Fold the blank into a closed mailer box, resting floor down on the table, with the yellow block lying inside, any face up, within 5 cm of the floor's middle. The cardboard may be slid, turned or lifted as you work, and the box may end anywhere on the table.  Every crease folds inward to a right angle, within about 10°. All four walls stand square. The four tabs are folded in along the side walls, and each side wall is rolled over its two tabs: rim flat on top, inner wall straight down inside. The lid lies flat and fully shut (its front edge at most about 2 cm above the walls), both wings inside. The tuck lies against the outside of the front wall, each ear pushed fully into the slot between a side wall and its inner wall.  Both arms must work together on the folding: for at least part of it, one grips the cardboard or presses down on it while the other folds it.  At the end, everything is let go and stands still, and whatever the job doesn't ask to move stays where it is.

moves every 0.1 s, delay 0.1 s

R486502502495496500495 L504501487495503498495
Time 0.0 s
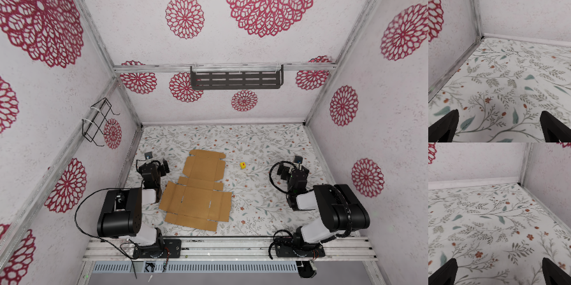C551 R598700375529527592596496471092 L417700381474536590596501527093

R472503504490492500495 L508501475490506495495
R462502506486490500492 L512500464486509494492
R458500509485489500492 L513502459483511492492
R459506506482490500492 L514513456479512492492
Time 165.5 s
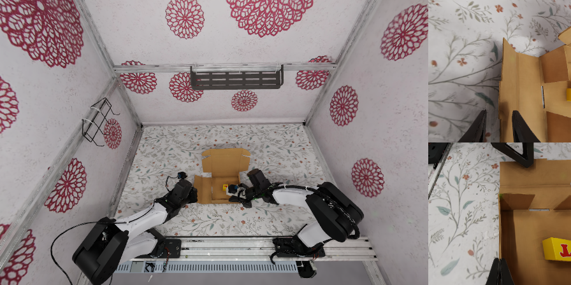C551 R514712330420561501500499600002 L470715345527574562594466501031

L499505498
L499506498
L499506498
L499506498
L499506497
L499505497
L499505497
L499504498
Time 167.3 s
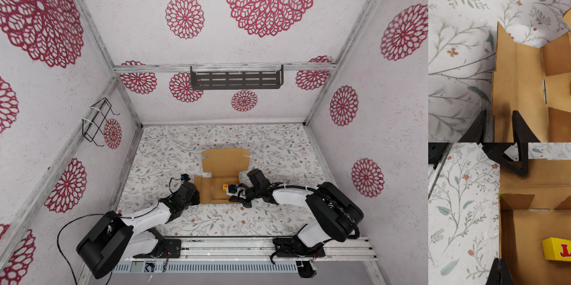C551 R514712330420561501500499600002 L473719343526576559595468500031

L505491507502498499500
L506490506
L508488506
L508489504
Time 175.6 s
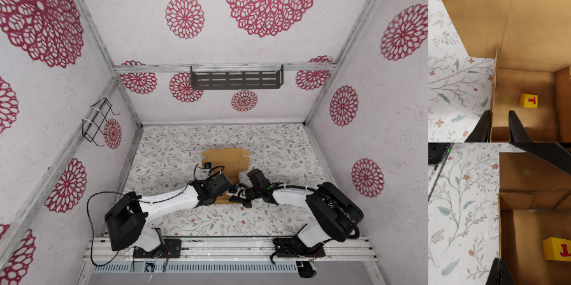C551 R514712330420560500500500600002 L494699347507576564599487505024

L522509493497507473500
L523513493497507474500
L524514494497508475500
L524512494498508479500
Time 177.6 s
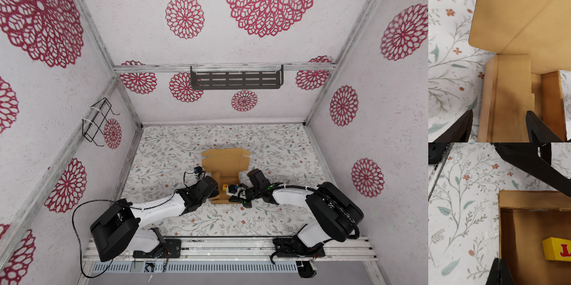C551 R514712330420560500500500600002 L493705347528571564591458506062

L499523493497508504500
L499521493497508504500
L499518492498507504500
L499515492498507503500
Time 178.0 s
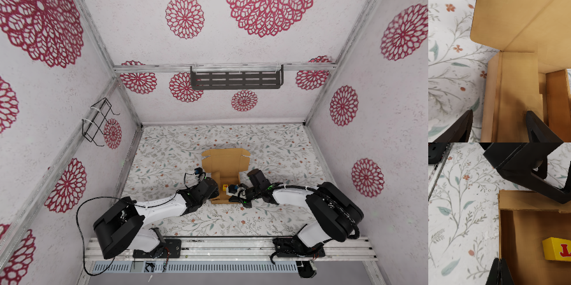C551 R514712330420560500500500600002 L493708348528572564591459506062

L499514492497507503500
L499514491497508503500
L499514491497508504500
L499514491497508504500
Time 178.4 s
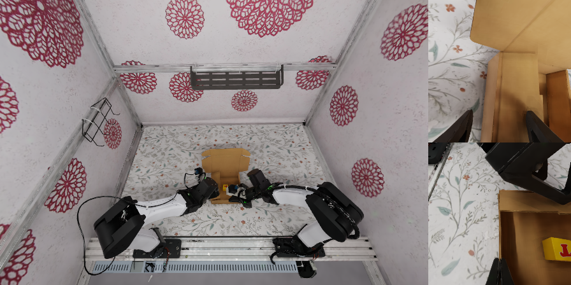C551 R514712330420560500500500600002 L493708348528571564591459506062

L498514491497508504500
L499514491497508504500
L499514491497507504500
L498514491497507504500
L498514491497507503500
L499513491497507503500
L499513491497507503500
L501513491496508504495
L504514492495508504495
L506513492495508505492
L509511493495508505492
L508511494494509506492
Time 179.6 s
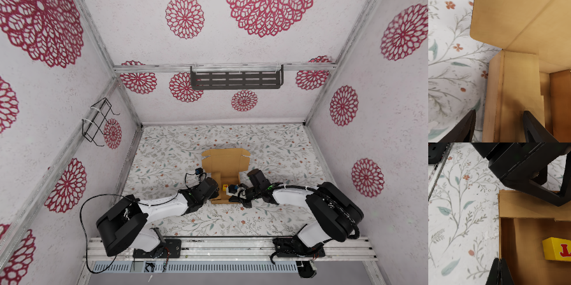C551 R514712330420560500500500600002 L494710348526572564592461506053

L505514495492509508492
L503515494492509508492
L503517492491510510492
L501519492490510511492
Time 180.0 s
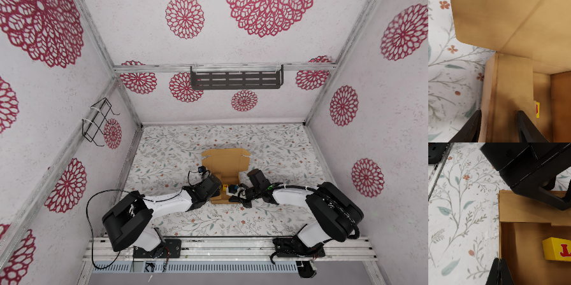C551 R514712330420560500500500600002 L496710350524575562593464507041

L501518492491510510494
L499516490492510508500
L497514489493509505500
L498512489494508504500
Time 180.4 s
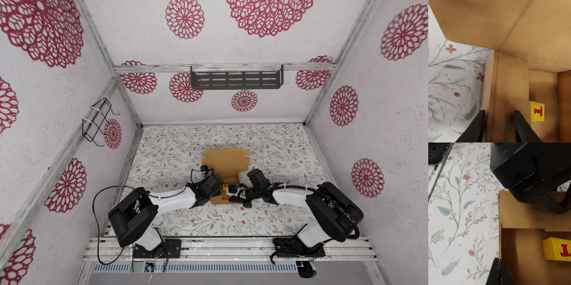C551 R514712330420560500500500600002 L496712350520578559595470506034

L499511490494508503500
L499511490494508503500
L500511490494508503500
L500511490494508503500
L500511490494508503500
L500511490494508503500
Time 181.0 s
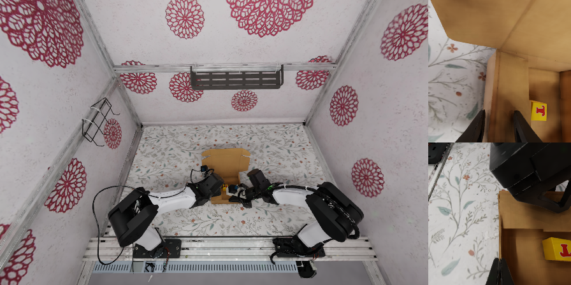C551 R514712330420560500500500600002 L496712350520579558595471506034

L500511490494508503500
L500510491495507502500
L500508493496506502500
L500506495498504501500
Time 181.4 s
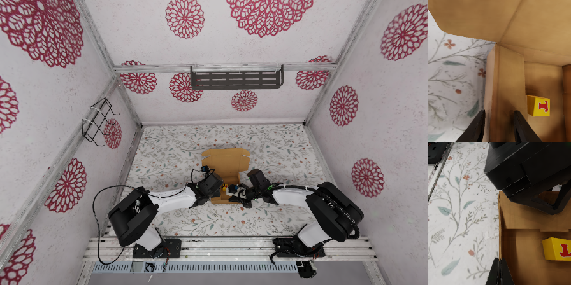C551 R514712330420560500500500600002 L496714349521581555596473503034

L499505496498502501500
L499504497
L499504497
L499504497
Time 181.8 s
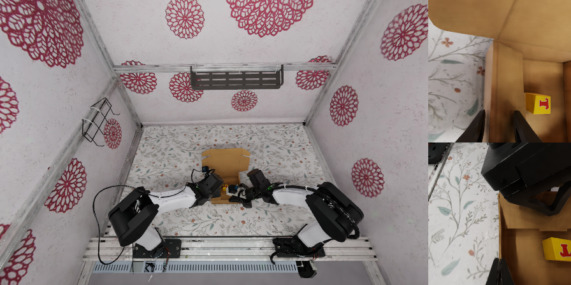C551 R514712330420560500500500600002 L496714348522581554596473502034

L499503497
L499503497
L499503498
L499503498
L499503498
L499503498
L499503498
L499503498
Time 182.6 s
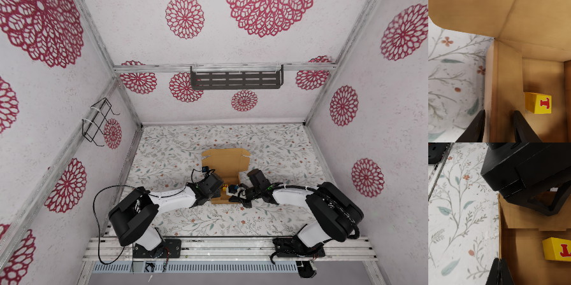C551 R514712330420560500500499600002 L496714348522582553596473502034

L499503498
L499502498
L499502498
R500500500500500500520 L499502499
R500500500500500500520 L499502499
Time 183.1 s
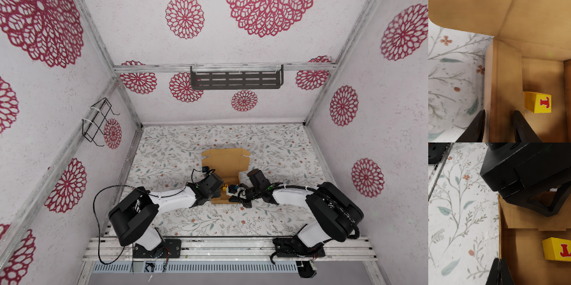C551 R514712330420560500500500600005 L496715348522582553596473501034

R500500501500500500513 L499502499
R500500502 L499502499
L499502499
R500499502 L499502499
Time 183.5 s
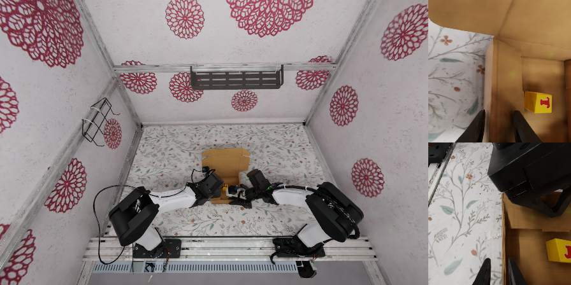C551 R514712329420561499498500600021 L496715348522582553596473501034

R499495502 L499502499
R499491502
R499487502
R499484502
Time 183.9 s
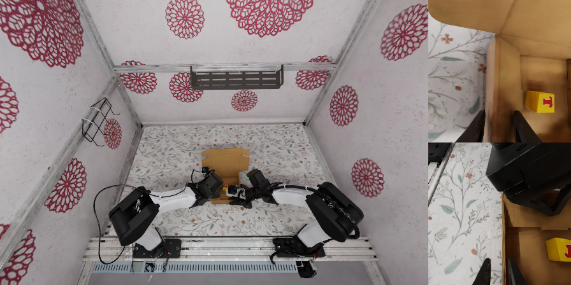C551 R515712329422562499499500600021 L496715347522582553597474501034

R498479501
R496474502502500504500
R494468504503500505500
R491464507504499507500
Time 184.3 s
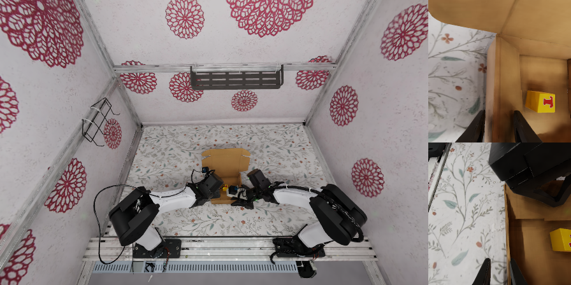C551 R517712327425566498501504600021 L496715347521582552597474501034

R503460509505499508500
R516459511505499508500
R518463510505498508500
R520462508505496508500
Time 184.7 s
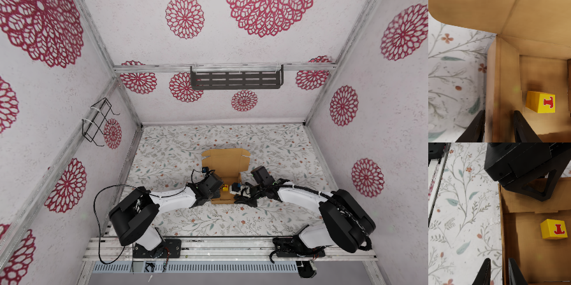C551 R522707329426568500504504600021 L496715347522582553597474501034

R522462505505494508500
R518464504505494509500
R521465502506494508519
R522467499506493507519
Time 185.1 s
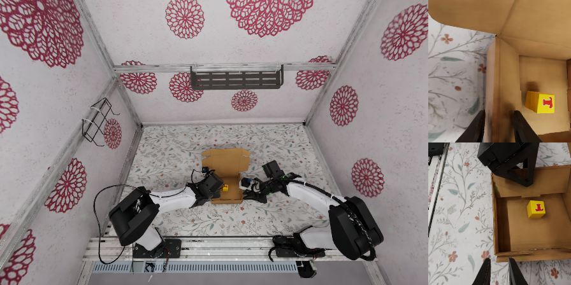C551 R532702331427568500505505600025 L496715347522582553596474501034

R524468501506494506510
R514471501506494507500
R509473499506494507500
R508475500506495507500
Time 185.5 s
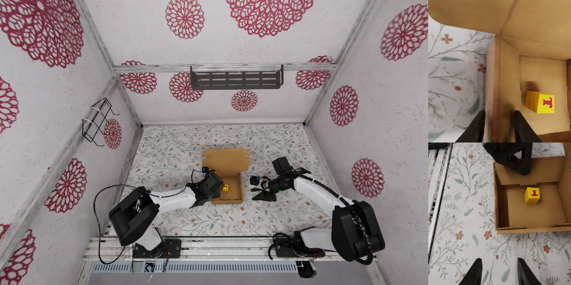C551 R541699331429570499503505600039 L496715347522582553596474501034

R508474504507496507500
R506474506507497508500
R503476505507497508500
R502478505507498508500
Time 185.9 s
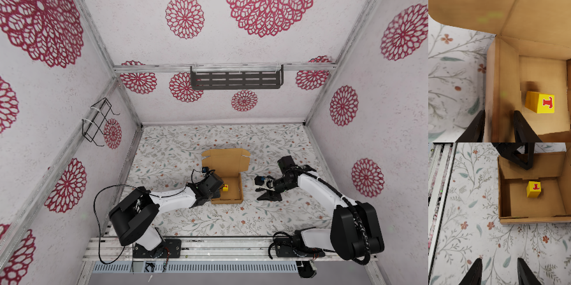C551 R546697330430571497501505600039 L496715347522582553596474501034

R501478506507498507500
R501478508507498507500
R501478509507498507500
R499480509507499507500
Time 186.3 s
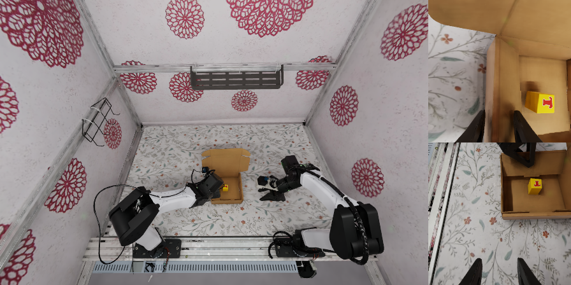C551 R549696330430571497500505600039 L496715347522582553596474501034

R497483508506499507500
R494484508506499507500
R494484509506500507500
R494484510506500507500
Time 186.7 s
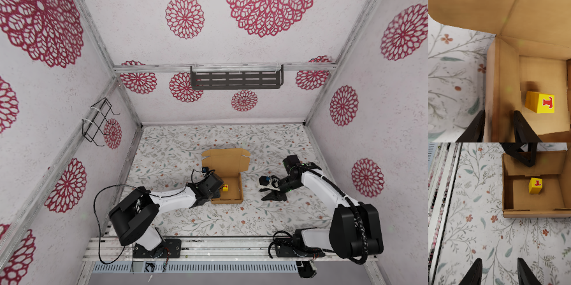C551 R550695329430571496499505600039 L496715347522582553596474501034

R494484511507500507500
R494484511507501507500
R493484511507501507500
R494484511506501507500
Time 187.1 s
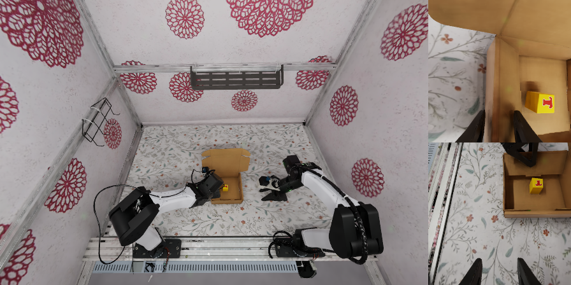C551 R550695329430571495499505600039 L496715347522582553596474501034

R494484511507501507500
R493484511507501507500
R493484511507501507500
R494484511507501507500
R494484511507501507500
R490495520507501508495 L499501501499501503495
R487505529506501509495 L499504502498501506495
R484514537506501509492 L499506502497501509500
R481518540507501510492 L499505504496501510500
R480517541509501511492 L497503503497500511495
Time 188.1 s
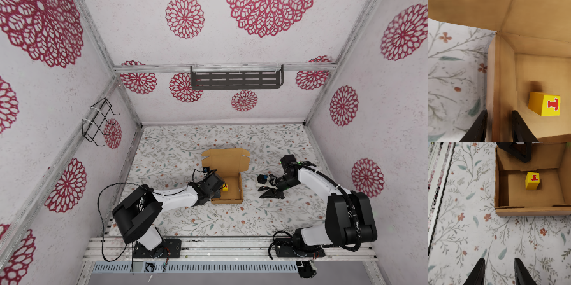C551 R549701334430571494499507600031 L496717348519584551598478501030

R479514539509501511492 L496501501498500511495
R482506533509501511492 L495500500499500509492
R479499527509501510492 L495500500500500510494
R477494523509500510492 L495500500500500511500
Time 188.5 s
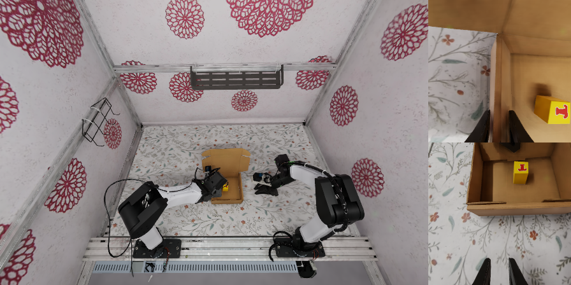C551 R547710341429570495500506600019 L495718349512586549599486502022

R474493519507500509492 L496500500500500510493
R476494517506501509493 L495500500500500509495
R479492516505501509495 L495499499500500507500
R481492515505501509495 L497498500500500506500
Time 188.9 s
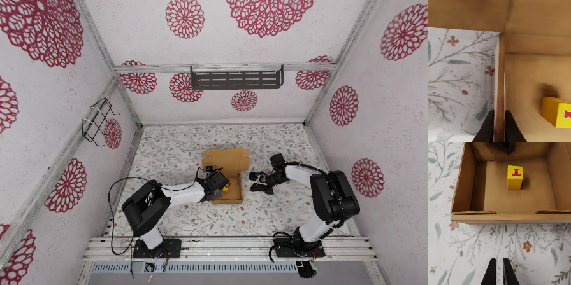C551 R542713344429570497499504600008 L494719349506587549600493501014

R482492513505501508495 L498498500500500506500
R482492513505501508500 L498498500500500505500
R482491512505500508500 L497498500501500505500
R485492511504500508500 L497498500501500505500
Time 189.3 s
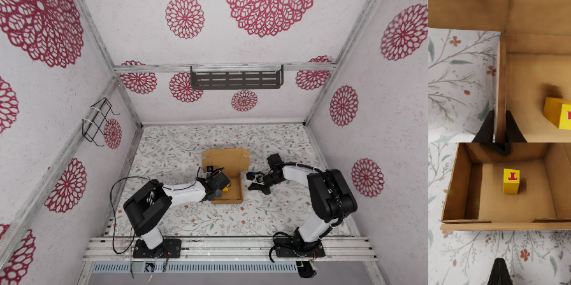C551 R539714345428569497500504600000 L494719349503587548600496501014

R488490510504500508500 L497498500500500505495
R489488510505500508500 L497498500500500505495
R490487510505500508500 L497498500500500504500
R490487509505500508500 L497498499500500505500
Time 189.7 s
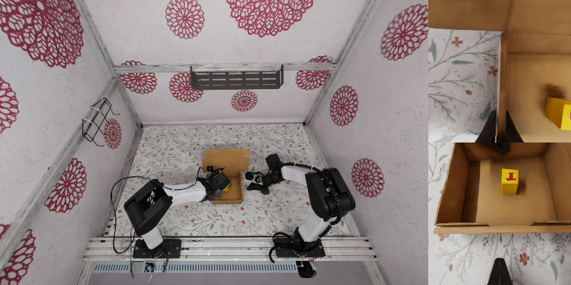C551 R539715346428569497500504600000 L493719349502587549600497501010

R490487508505500508500 L497498499500500504500
R490487508504500507500 L497498500500500504500
R490487507504500507500 L497499500500500504500
R490487507504499507500 L497498500500500504500
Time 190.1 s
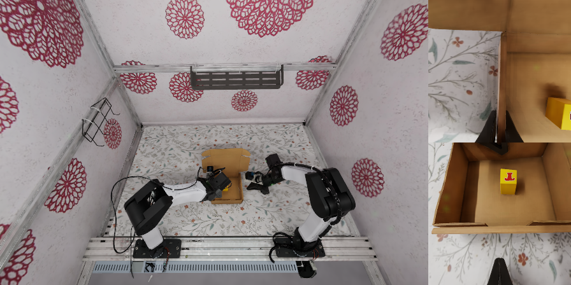C551 R538715346428569498500504600000 L493719349501587549600498501010

R490487508505499507500 L498498500500500503500
R490487508505499507500 L497498500500500503500
R491487508505499507500 L498498500500499503500
R491487508505499507500 L498499500500499503500
R491487508505499507500 L498499500500499503500
R491487508505499507500 L498498500500499503500
R491487508505499507500 L498498500500499503500
R491488507504499507500 L498498500
R492489506503500506500 L498498500
